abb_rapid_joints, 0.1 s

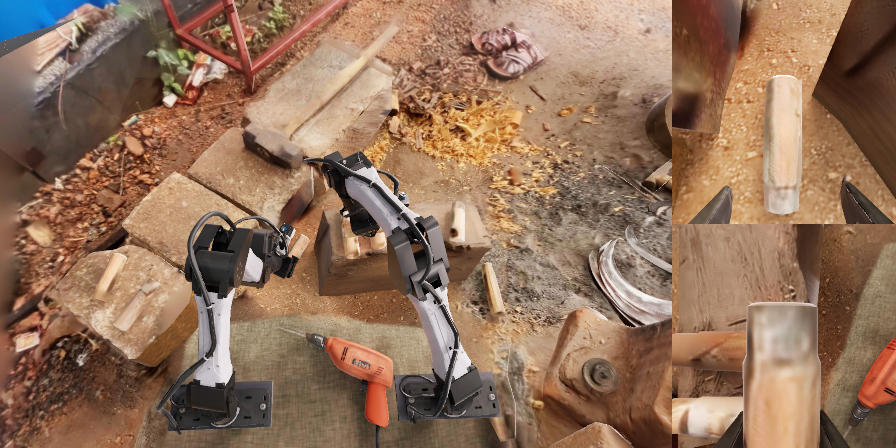R joints 26 137 123 -84 16 111, 410 -100 380, 0 -29 -96, -99 -11 4, 40. L joints -10 138 53 31 13 15, 427 139 183, 54 -31 -78, -49 -87 1, 66. Camera -87 -8 1310, 48 -1 -88, -4 -100 -1
T_ROB_R: MoveAbsJ [26.4,137.2,123.1,-84.3,15.8,110.6], vmax, fine, tool0;
T_ROB_R: g_MoveTo 40.2;
T_ROB_L: MoveAbsJ [-9.8,138.1,52.9,31.1,12.7,15.4], vmax, fine, tool0;
T_ROB_L: g_MoveTo 66.2;

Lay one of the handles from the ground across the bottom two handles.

T_ROB_R: MoveAbsJ [27.6,138.8,126.9,-86.0,16.4,113.5], vmax, fine, tool0;
T_ROB_R: g_MoveTo 0.0;
T_ROB_L: MoveAbsJ [-9.2,138.6,53.9,32.3,14.7,16.6], vmax, fine, tool0;
T_ROB_L: g_MoveTo 66.0;
